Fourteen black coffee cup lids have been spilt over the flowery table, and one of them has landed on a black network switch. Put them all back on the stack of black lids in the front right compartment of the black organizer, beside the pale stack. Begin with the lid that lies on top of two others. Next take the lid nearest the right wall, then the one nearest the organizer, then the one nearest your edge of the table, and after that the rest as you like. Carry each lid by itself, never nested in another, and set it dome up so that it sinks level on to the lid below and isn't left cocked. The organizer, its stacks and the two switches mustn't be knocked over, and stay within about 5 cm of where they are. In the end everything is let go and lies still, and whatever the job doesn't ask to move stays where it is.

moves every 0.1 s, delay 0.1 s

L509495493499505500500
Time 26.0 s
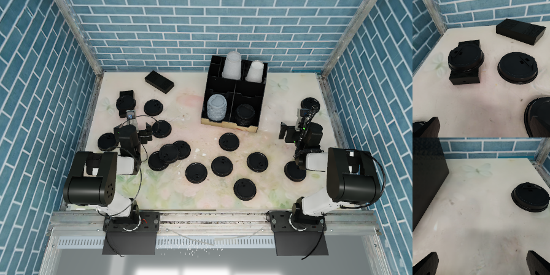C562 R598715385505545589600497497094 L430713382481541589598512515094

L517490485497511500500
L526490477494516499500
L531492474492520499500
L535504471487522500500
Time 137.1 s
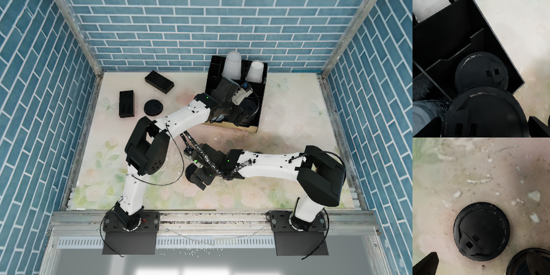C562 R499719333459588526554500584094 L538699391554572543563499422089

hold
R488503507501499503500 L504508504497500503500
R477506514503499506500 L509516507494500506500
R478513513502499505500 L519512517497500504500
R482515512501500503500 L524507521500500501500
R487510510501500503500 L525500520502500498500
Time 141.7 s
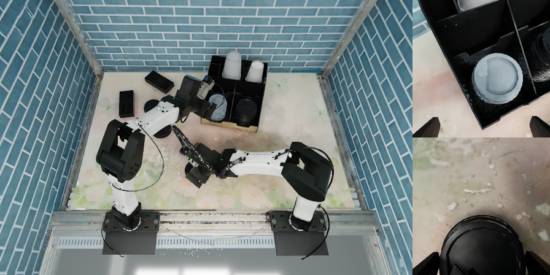C562 R495721337458587527555500584090 L501700400540571558583500444094

R517465513501505502500 L471484506506496497500
R520473514501505501500 L470484506506497498500
R525478517500506500500 L467486506506497498500
R531477521500507501500 L460489506506495498500
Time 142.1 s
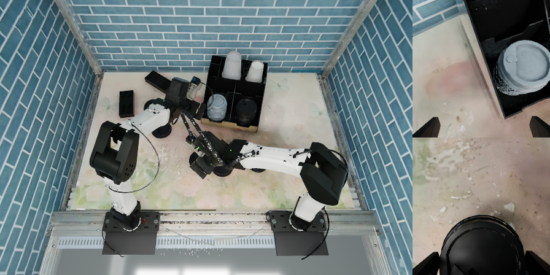C562 R500713342459586530560500580090 L492702401537571561585500448094

R534474527501508501500 L456492508505494498500
R533475526502507502500 L457492509505494498500
R531477524502506501500 L459491509506495498500
R529478523502505502500 L460495508505496499500
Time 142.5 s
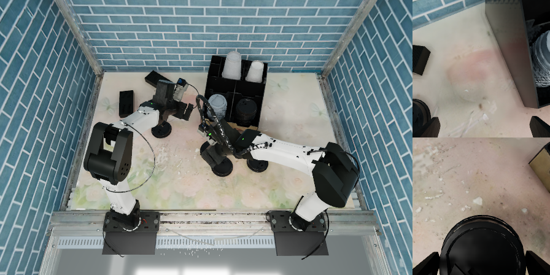C562 R512709351463586534568500573090 L478707403531571563590500455094

R528478523502505502500 L461497508504496499500
R528478523502505502500 L463500509503496499500
R520480517502503502500 L472499508503497499500
R520481517502503502500 L472505507502497499500
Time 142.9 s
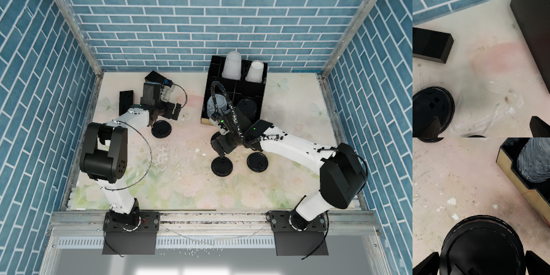C562 R522705360467587537574500567090 L465710405527571565592500462094

R522482518501504502500 L469511507500497500500
R527481522501505502500 L462518507499496500500
R521482517502504502500 L469515505499497500500
R521487517501503501500 L469512504499496500500
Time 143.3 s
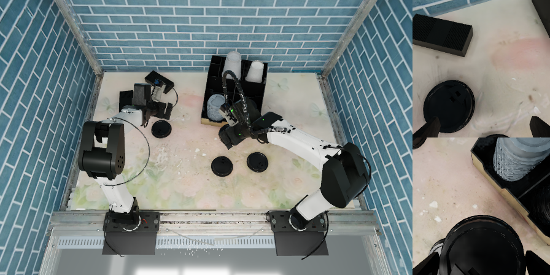C562 R530703367470587539579500562090 L455714407523571566595500468094

R522491518500503500500 L468509505500495499500
R526492523499505500500 L461511507499494499500
R520495519500504500500 L469509505499495499500
R520498517499503500500 L483504503
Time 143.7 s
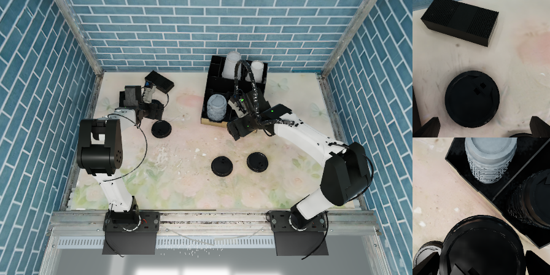C562 R538700374472587541583500556090 L444719408518573566597499475094

R522498518499503500500 L496496503
R525496522499504500500 L500493504502502500500
R526495523500505500500 L501493504
R520496517500503500500 L501493503
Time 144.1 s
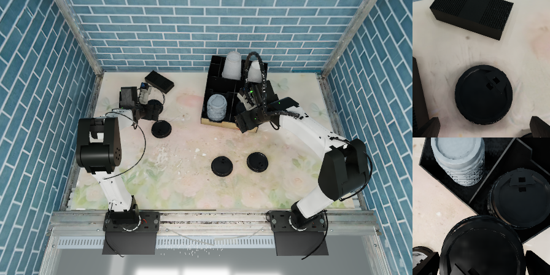C562 R546699381476587542586500550090 L442721408517574565597499476094

R510498509 L500493503
R507499508500500501500 L500494503
R507499508500500501500 L500494503
R508499509500501501500 L499496502
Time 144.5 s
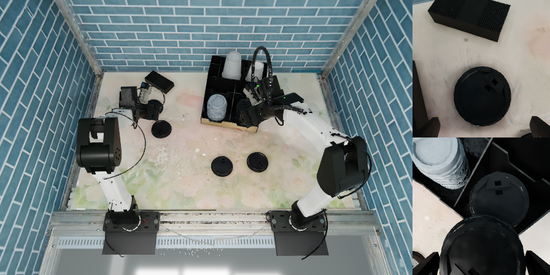C562 R551699384478588543588499547090 L442720408518573566597499475094

R508499508 L500497501
R506499507500501501500
R505499506
R505498507
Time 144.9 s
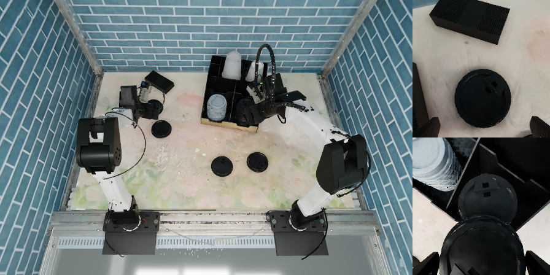C562 R554699387479588543589500545090 L442719409518573566597499475094

R505498506500501501500
R503498504
R501499502
hold
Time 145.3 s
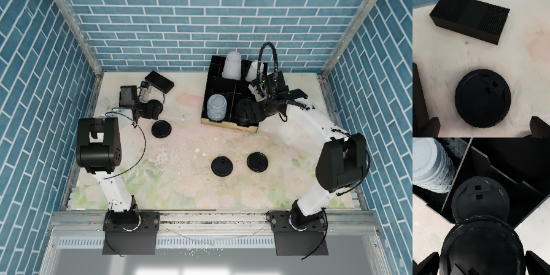C562 R555699388479588543590500544090 L442719409518573566597499475094

hold
hold
hold
hold
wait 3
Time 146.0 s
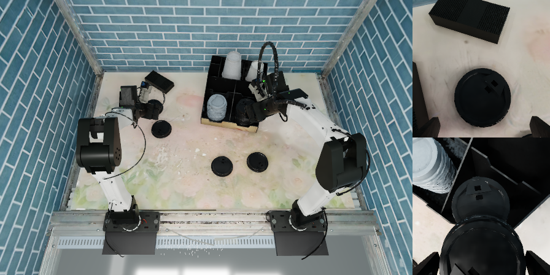C562 R555699388478588543590500544090 L442720409518573566597499475094

R495502510 L503500513503504500500
R489504520500501500500 L507500527505508500500
R483505531501500500500 L507510531504508500500
R479505535503500501500 L505526526501507500500
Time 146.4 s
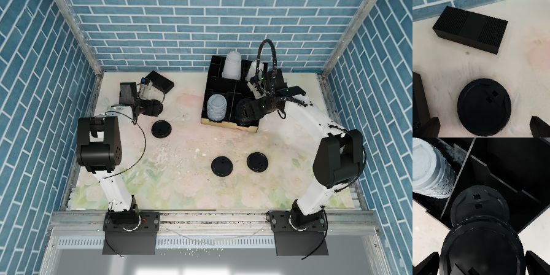C562 R554699393478588543590501544090 L443716414520570569596501472094

R484502526503500501500 L504532511498504500500
R486504517 L503534502497503500500
R489507511 L502530499498502499500
R492510506501501500500 L502529498498502499500
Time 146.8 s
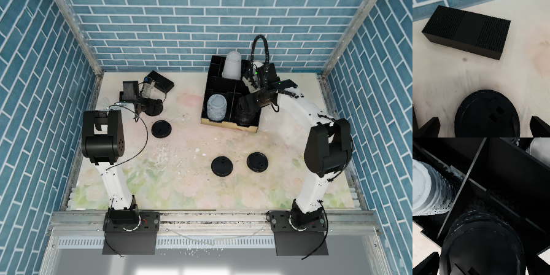C562 R550702401478587543589501545090 L443722418522570568595501469094

R494513501499501499500 L502532495496502499500
R496508500 L502529493496502499500
R497504500 L501525493496502500500
R497502500 L501521494497501500500
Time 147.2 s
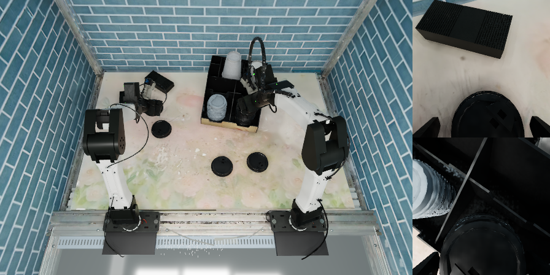C562 R549705401478588542589501545090 L444725418522571567595500469094

R497502500 L501521493497501500500
R497502500 L501521493497501499500
R498502500 L501521493497501499500
R500502500501501500514 L501520493496501499495
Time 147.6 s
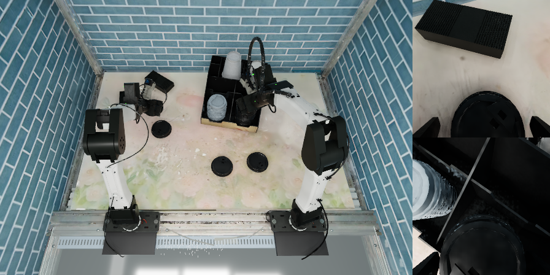C562 R549705401478588543589501545090 L444726418522571567595500468094

R501503500 L501513495497501500495
R502503499 L500504498499501500495
R502502498 L500500500500500500495
R501501498 L500500500500500500495
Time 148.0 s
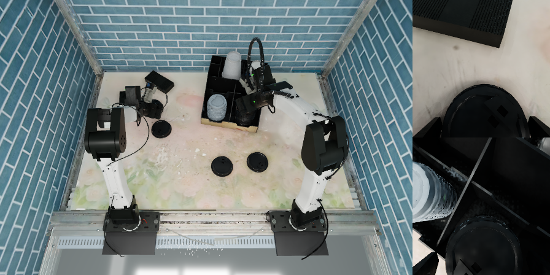C562 R548705402478587543590501544094 L444730417523573565594499467089

L499500500500500500495
R500494500 L499485500501500500508
R500488502 L499470501502500500500
R499485502 L499461502503500500500
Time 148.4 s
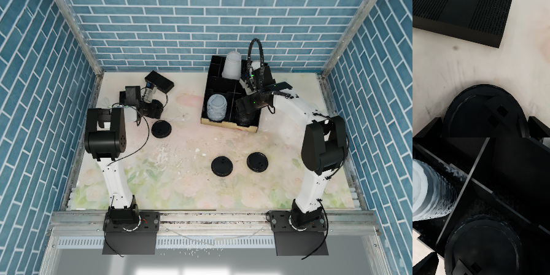C562 R548706401478588543590501544094 L444730417523573565594499467088

R500472502 L502441502505501500500
R500462501502500501500 L505424504508503500500
R502450495505500502500 L513422502507505500500
R504442487508500502500 L521429499506507500500
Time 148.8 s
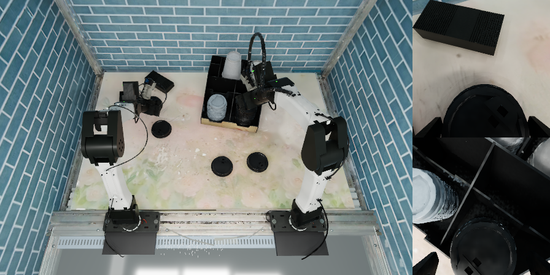C562 R548700402478587544590501544094 L445719416524571566594499466088

R507452474508500502500 L530445492502508500500
R508463467508500503500 L538458487500508500500
R509489460504500502500 L544463485500509500500
R508507462 L544462486501508500500
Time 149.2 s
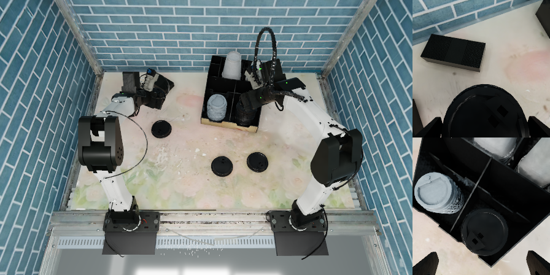C562 R550689395476584549590500544094 L452707415529570565591500460088

R507514465501500501500 L543460488502507500500
R506512467 L542459490503506500500
R506508469504500501500 L541461490503505500500
R506507470505500501500 L540463489503505500500
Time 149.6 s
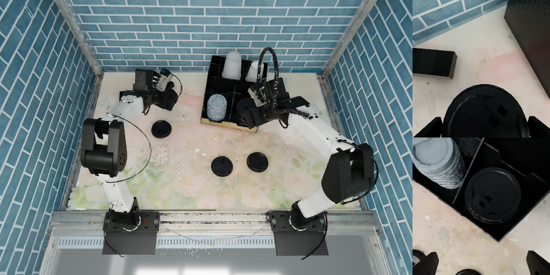C562 R554698379477586546590501544094 L468701410536571560586500449088

R506508471504500501500 L539465489503504500500
R506511471503500502500 L540465489504504499500
R506512470503501502500 L541469489503504499500
R506514469503501501500 L541474490502504500500
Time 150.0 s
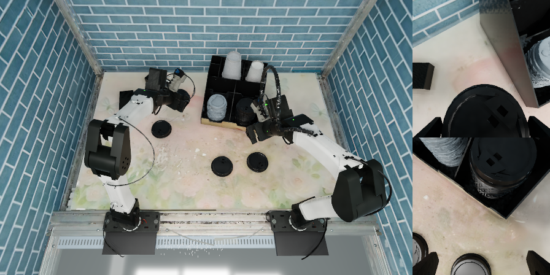C562 R556704369477586545590500544094 L480699407540571557582499443088

R506514469503501501500 L541480491501504500500
R507514470 L541487492500504501500
R505507482503501501500 L527493495
R505508482 L527498495498501501500
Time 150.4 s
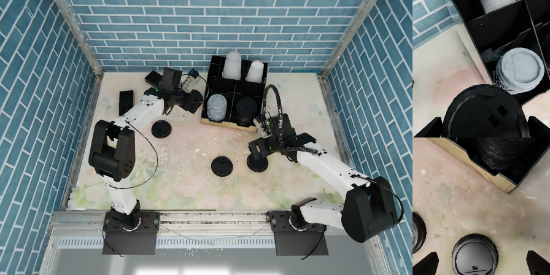C562 R559712355478587545590500544094 L495695403546571554577499436088

R505510480502501501500 L530500494498501502500
R504510481 L525496496
R504512479499499500500 L530492494500502501500
R504515477499498499500 L530490494500502500500
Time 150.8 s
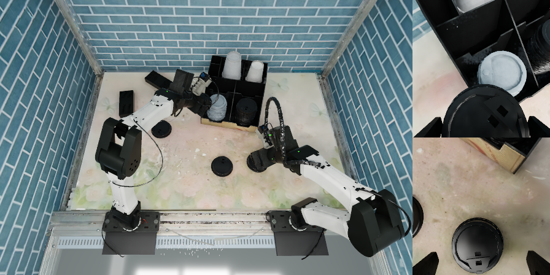C562 R561716349478586545590501544094 L503698400547573550574499433088

R504516477 L526490497
R502509486 L532491494500503500500
R500500497 L536493491500503501500
R500496502 L541493490500504501500
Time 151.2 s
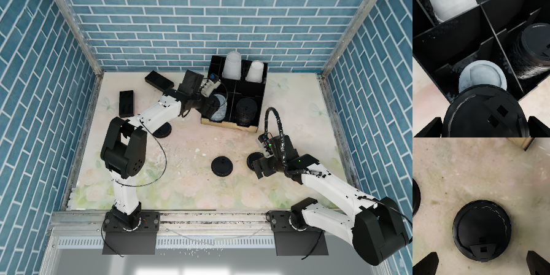C562 R562721343478588543589500545094 L511697399549572548571499430088

R499496502 L544494489500505500500
R499497501 L541494490500504500500
R499497501 L534494492500503500500
R499497501 L528494494500502501500
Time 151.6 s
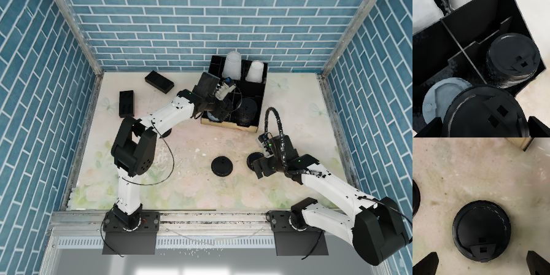C562 R562720343478587543589500545094 L526698395553572543565498424088

R500497501 L518493496
L515493497
L514494497501499500500
L515494497501500500500
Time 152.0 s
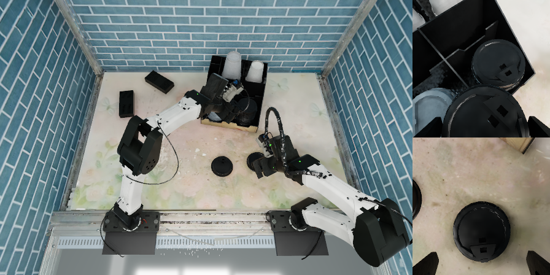C562 R562720343478587544589500545094 L530698394554573542563498422088

L515494497
L514492499
L513491499501500500500
L513491499
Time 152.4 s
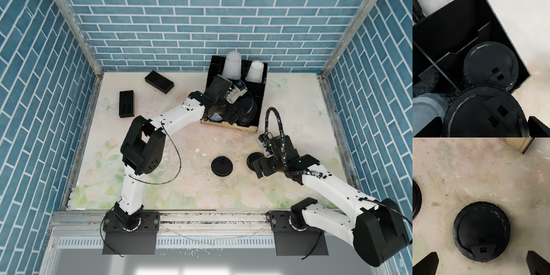C562 R562720343478587544589500545094 L534699393555573541561498421088

L513492498
L510493497
L507493498
L504493499
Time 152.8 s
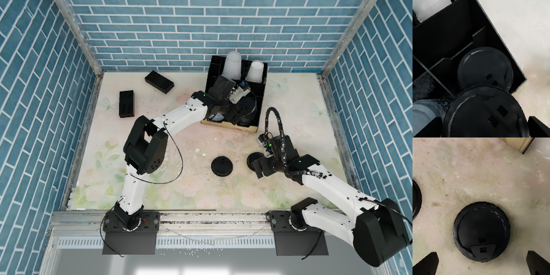C562 R562720343478587544589500545094 L536699392556573540560498420088

L503492501
L503492500
L503492500
L503494500
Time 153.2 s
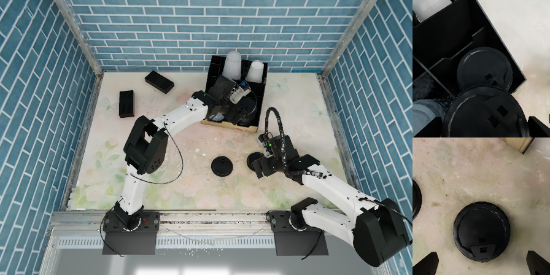C562 R562720343478587544589500545094 L537698392555573541561498421088

L502496499
hold
hold
hold
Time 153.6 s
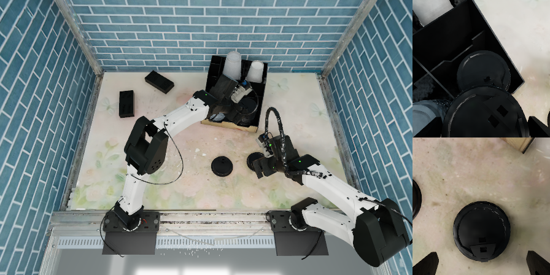C562 R562720343478587544589500545094 L537697392554573542562499421088

hold
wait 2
R493500514503497502500 L505506503498500502500
R486500527508494504500 L509513506495500505500
R484500530509493504500 L510515505494500505500
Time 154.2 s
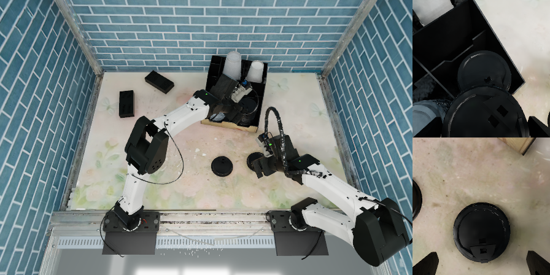C562 R561720345477587544589499547094 L539697394554573541562499422088

R487506523507495504500 L515513509496500503500
R492511513503497503500 L520507513499500500500
R496517506500498501500 L526499520503500498500
R500522499498499500500 L525501519504500497500
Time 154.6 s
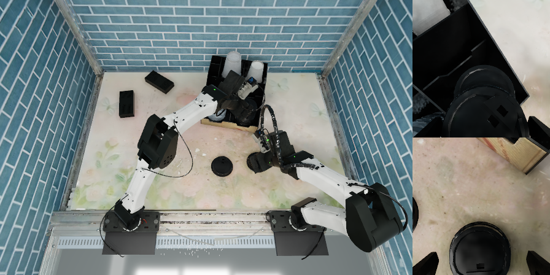C562 R559722350475585547587499549094 L545699398553574540562498421088

R501525494497499500500 L521505516504500497500
R503525491496499499500 L510514507501500500500
R503523490495499499500 L502518502499500501500
R502516492496499500500 L499512500
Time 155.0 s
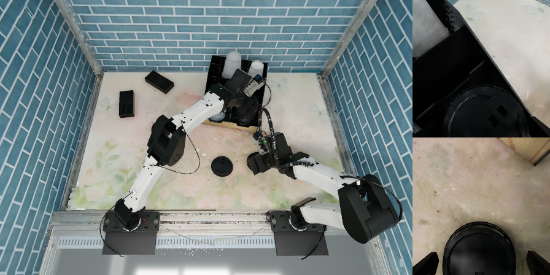C562 R559727350476586544587499550094 L551701402555572542561499421088

R502512494 L499507500
R502510494 L499507500
R501510494 L499506500
R501510493 L500505500
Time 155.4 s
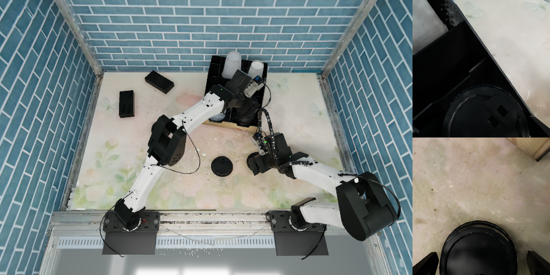C562 R559728350476587544587499550094 L551702402555572542561499421088

R501510493 L499504500
R501508494498499500495 L500500501500500500514
R500504497499500500495 L500499501500500500506
R500501499500500500495
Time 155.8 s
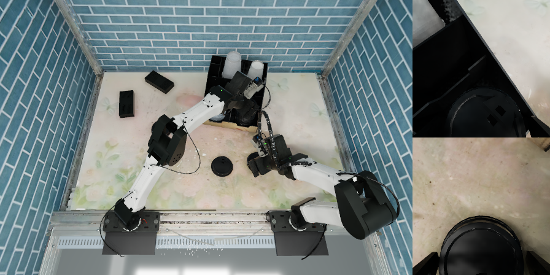C562 R559731348475587542587500550091 L551704402554573542561499421092

R500501500500500500495
R500501499500500500495
R500501499500500500495
R500492500501500500508 L501492501
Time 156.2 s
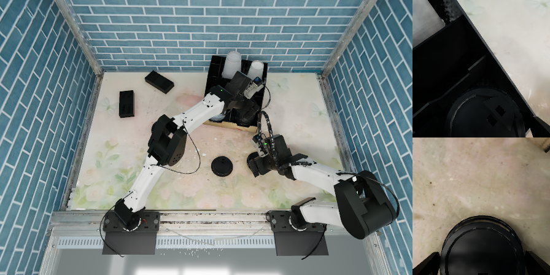C562 R559731348475587542586500550089 L551704402554573542561499421094

R500484501502500501500 L502485502
R500477501 L501476504501499499500
R499471502 L499474504501497499500
R499472503 L493472502501496498500
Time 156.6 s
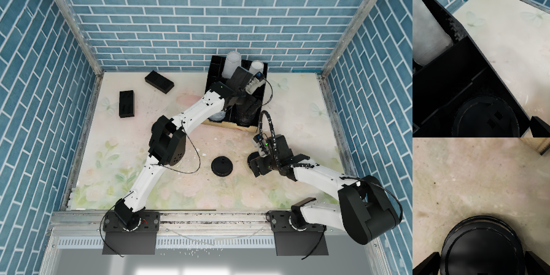C562 R559727348474586544586500550089 L552695404557569544562500421094

R499475502 L488469500503495497500
R500479500 L483465499504495496500
R500484500 L485463498505496496500
R500481503 L478454496507495494500
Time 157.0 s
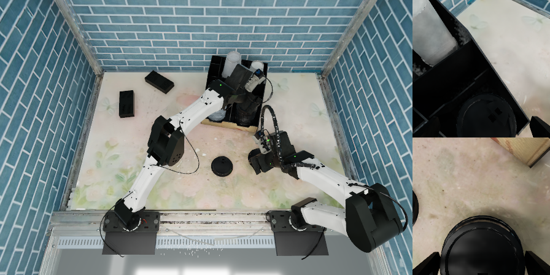C562 R559722348474586544586500550089 L550693403555570545564499423094

R499478505500501500500 L467454495507493494500
R499473507 L456460492506491495500
R499476506 L463463498507492494500
R500478507500502500500 L463474500506492495500
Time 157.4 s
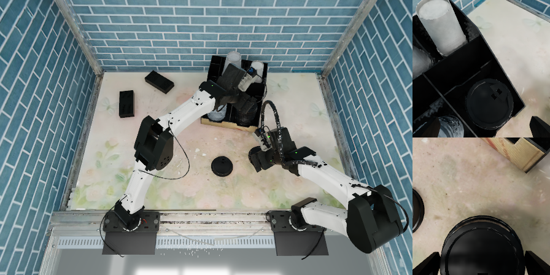C562 R559718349475587543586500550089 L542687399554568549567500426094

R501479507 L462487498505492496500
R500477510499502499500 L457499494503491498500
R500483508 L467494498503493497500
R500484509 L468490500505492496500
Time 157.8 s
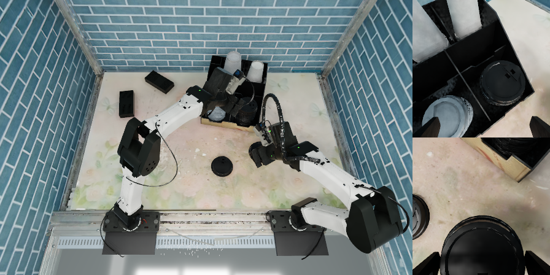C562 R558712352475587543587500549089 L529689396550569552573499431094

R501483510 L467490499505492496500
R500479515499502500500 L458497494504491497500
R499477518 L455498495504491498500
R498480518 L455498497504491497500
